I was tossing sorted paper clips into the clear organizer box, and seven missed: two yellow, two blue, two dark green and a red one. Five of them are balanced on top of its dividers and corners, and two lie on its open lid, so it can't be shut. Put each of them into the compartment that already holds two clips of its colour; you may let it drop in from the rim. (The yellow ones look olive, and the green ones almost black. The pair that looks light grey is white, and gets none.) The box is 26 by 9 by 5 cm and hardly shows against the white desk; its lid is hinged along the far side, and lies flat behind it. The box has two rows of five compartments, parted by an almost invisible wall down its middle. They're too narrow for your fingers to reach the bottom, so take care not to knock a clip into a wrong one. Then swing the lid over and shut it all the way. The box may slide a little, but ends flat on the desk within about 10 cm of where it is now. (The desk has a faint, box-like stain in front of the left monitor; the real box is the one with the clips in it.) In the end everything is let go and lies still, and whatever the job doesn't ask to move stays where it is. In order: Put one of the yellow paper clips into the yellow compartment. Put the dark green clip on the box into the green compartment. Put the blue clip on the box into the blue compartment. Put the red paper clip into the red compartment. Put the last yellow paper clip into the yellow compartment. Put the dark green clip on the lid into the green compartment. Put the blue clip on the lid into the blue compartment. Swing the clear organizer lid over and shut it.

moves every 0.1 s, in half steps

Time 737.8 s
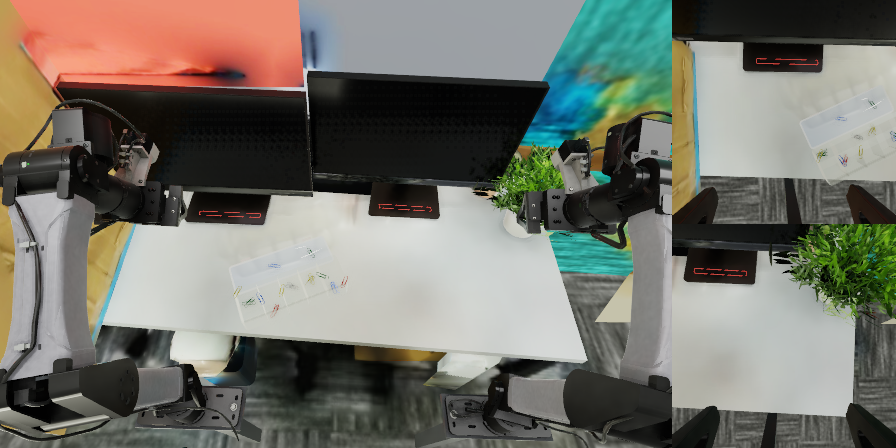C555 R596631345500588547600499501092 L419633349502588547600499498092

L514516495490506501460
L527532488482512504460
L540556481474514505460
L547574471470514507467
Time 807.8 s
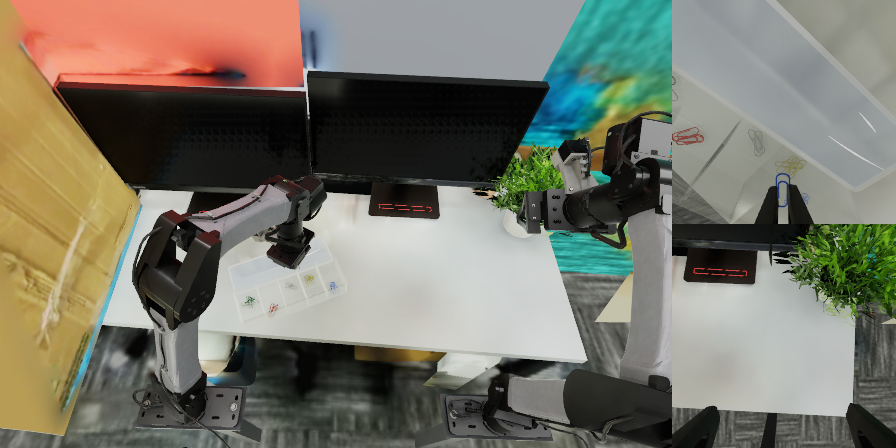C555 R596631345500588547600499501092 L477693352496600496550505587009

L581466475504540496500
L578474475503538497500
L570484474500536500500
L560488478500534500500
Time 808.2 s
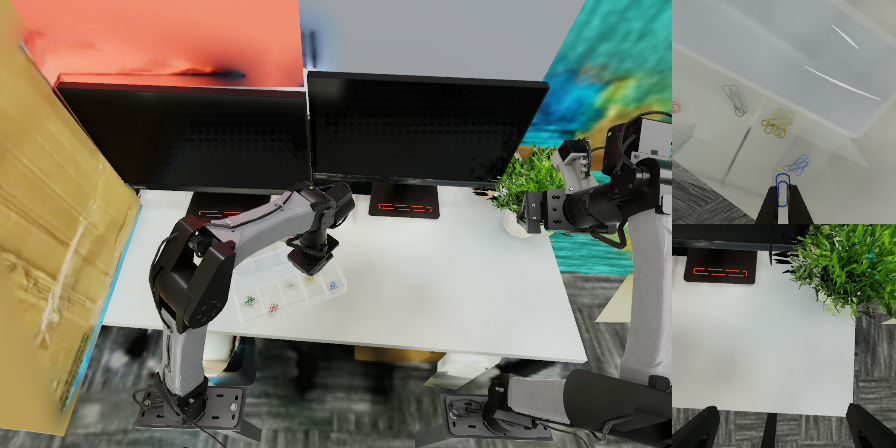C555 R596631345500588547600499501092 L489692348497600498565503576009

L548486484500530500500
L538484488501526499500
L533482491501522499500
L526482492501518499500
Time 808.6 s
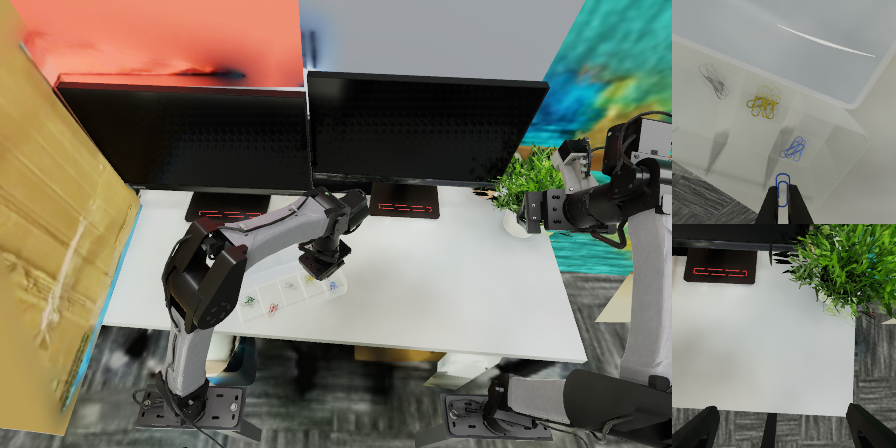C555 R596631345500588547600499501092 L494692346497600498572503570009

L523486495501520499500
L520490495501524499500
L520494498501526499500
L521494499501528499500
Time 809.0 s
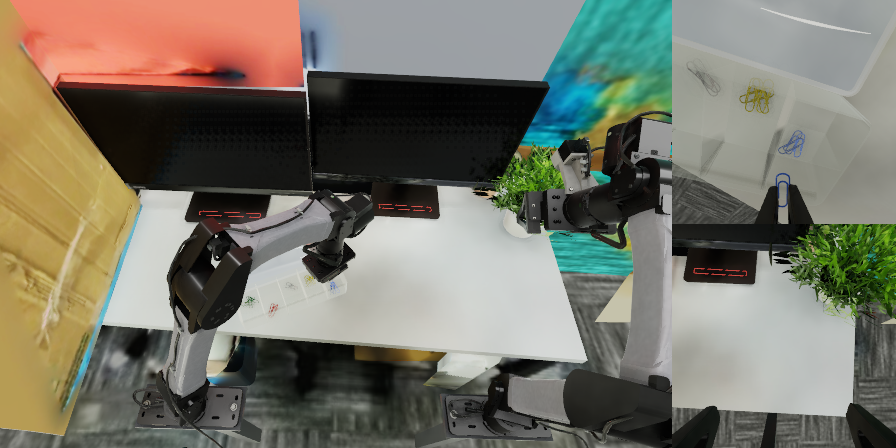C555 R596631345500588547600499501092 L496694344496600498578505563009

L523494500503528497500
L521490502503522497500
L518484505504516496500
L515482507504512496500
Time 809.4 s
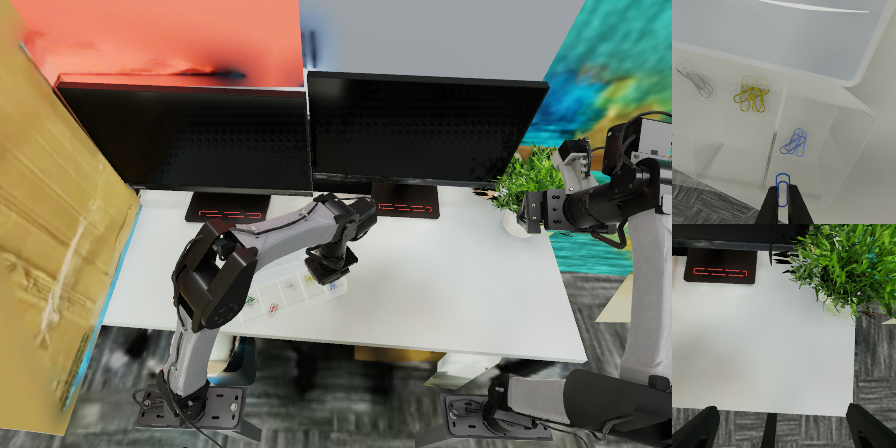C555 R596631345500588547600499501092 L497695344495600497582506557009

L515482507506508494500
L515482507506508494500
L514482509506506494500
L514482509504506496500
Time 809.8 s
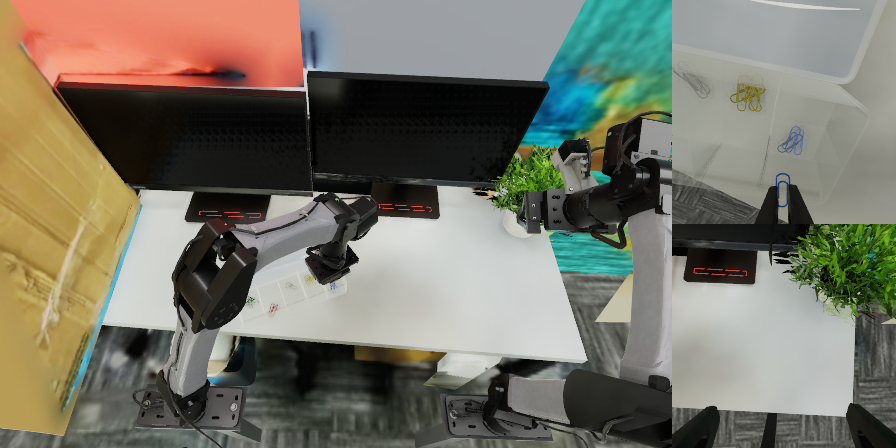C555 R596631345500588547600499501092 L498694344496600498583505555009

L510486507504504496500
L506492503
hold
hold
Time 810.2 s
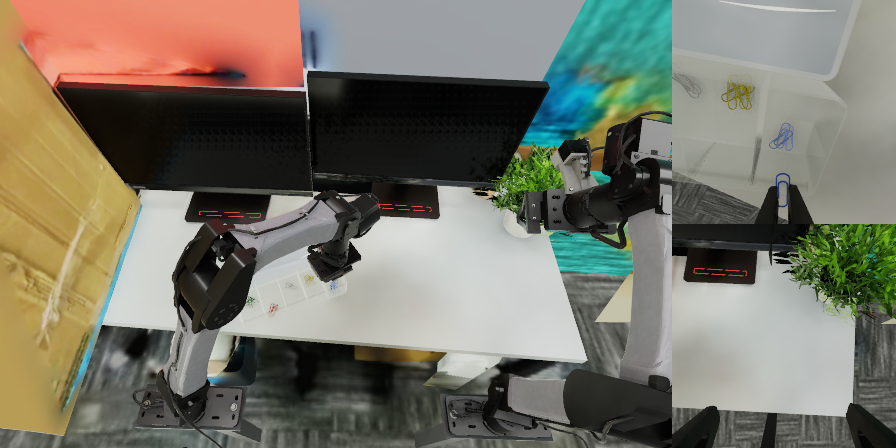C555 R596631345500588547600499501092 L499693345497600499584503554009

hold
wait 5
R481510507498500513500 L499498499500500500522
R460522513494500525500 L499498499500500500522
R437536521492500532500 L494496497504502504512
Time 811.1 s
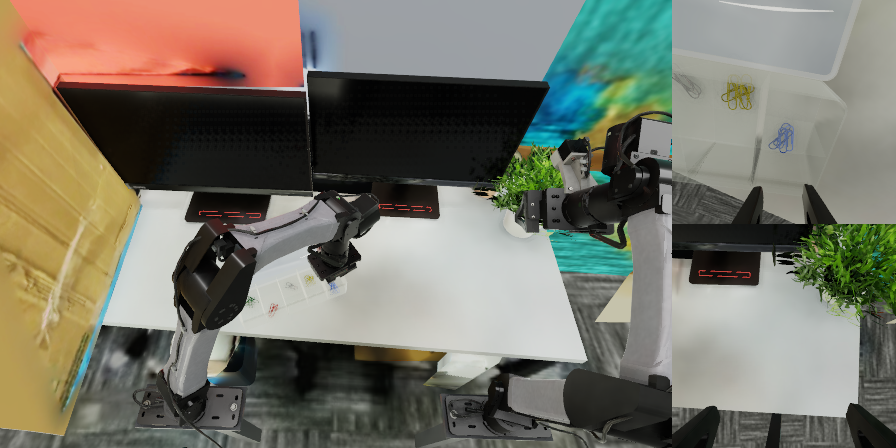C555 R594631346497588547600504500092 L499693345497600499584503553030

R422550528489500535500 L489492494508504506500
R412554532492500535500 L485490493513504507500
R413548539497502534500 L476488490515504507500
R414544541498504532500 L472486494518506505500
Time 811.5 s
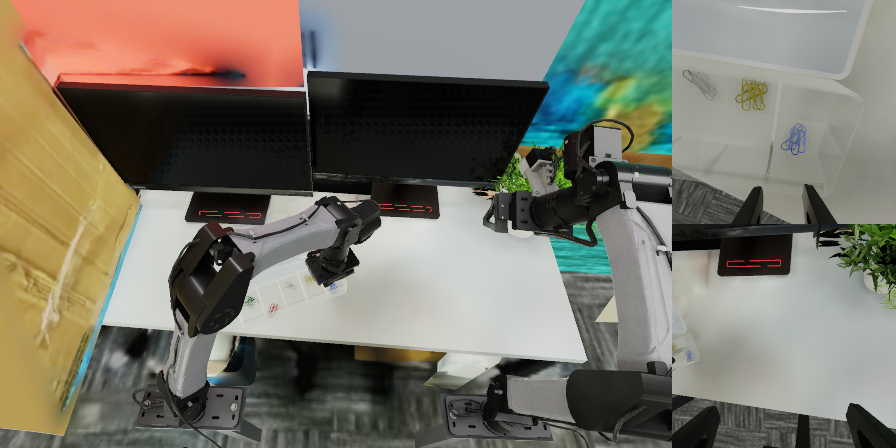C555 R582640348483590541598518501092 L497693343492600503586506551030

R414542544498506532500 L472486497520504503500
R437532538498506527500 L482488504517504500500
R437532538498506527500 L480490502517504500500
R431534538499504528500 L475494500518506502500
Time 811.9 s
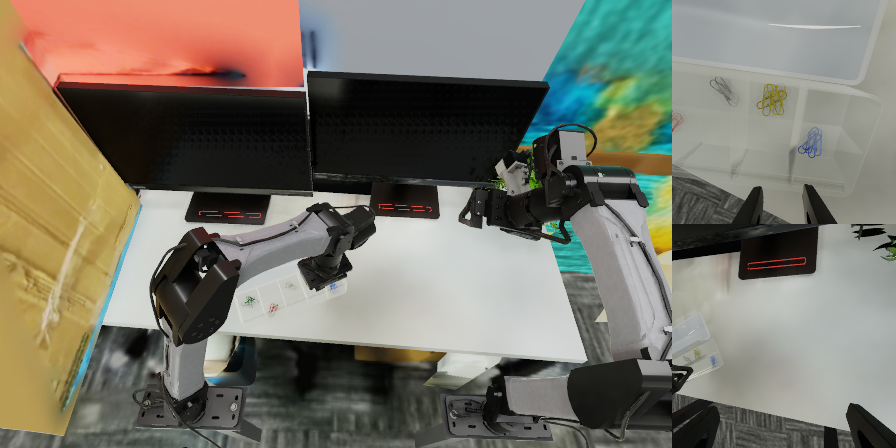C555 R572645353474588540596529499092 L492692341489599509587505550030

R414544538497502531500 L465494495520506503500
R433534531498502527500 L476492501517506500500
R433532534498504527500 L477492502518506499500
R429532535499504528500 L473494501520506500500
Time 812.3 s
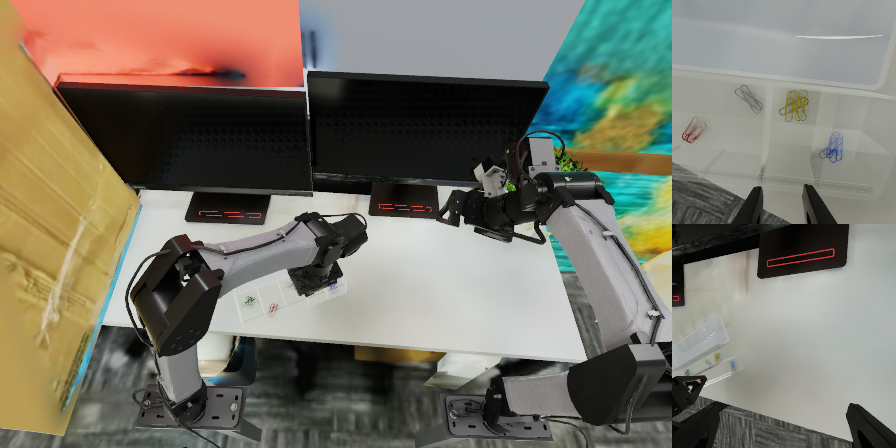C555 R563651356465585538592539497092 L486691339486598515588505548030

R414542538498500530500 L463496494520506503500
R431536533497500525500 L476494501517506500500
R431534533498502527500 L476494504517506500500
R426532535499502528500 L472496502518506502500
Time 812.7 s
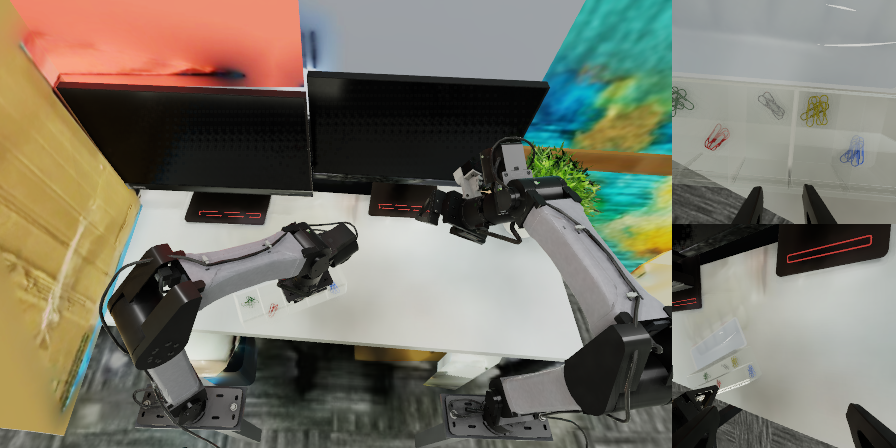C555 R553656360456582536587549496092 L481691337484596521589505545030

R413540534497500531500 L462498495520506503500
R429534530497500525500 L475496500518506502500
R430532531498502527500 L479496504520506500500
R427532531499502528500 L480500505520506500500
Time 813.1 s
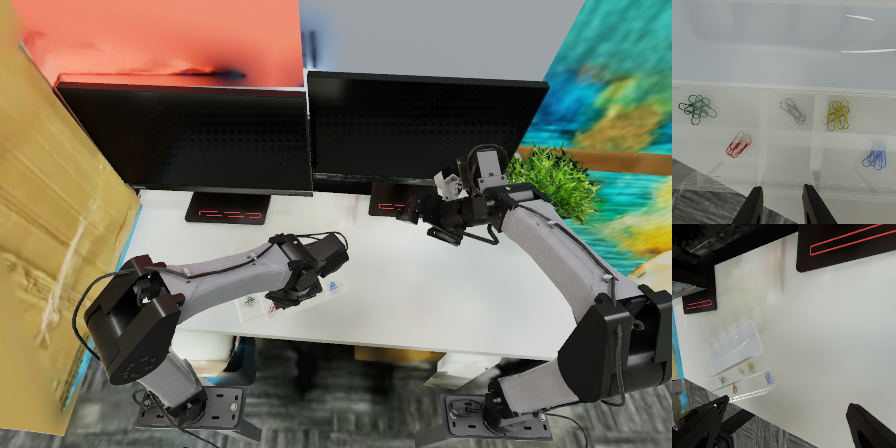C555 R543662363448578535582557494092 L475691334482594527590505543030

R415540532498500532500 L472504499520506503500
R430536526497500525500 L482500504518506502500
R429534527498500527500 L489502508518506502500
R425532528499500528500 L493506510518506502500
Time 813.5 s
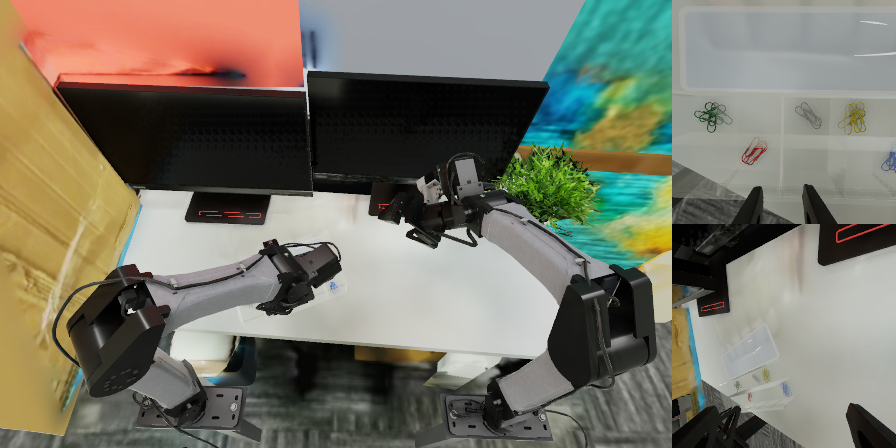C555 R534669367440573534575566492092 L471692333480592533591505540030

R413542528498498532500 L490510507520506503500
R432536521498498527500 L493506507518504502500
R432536521498500527500 L498508513516502499500
R427532523501500530500 L503512517513500496500
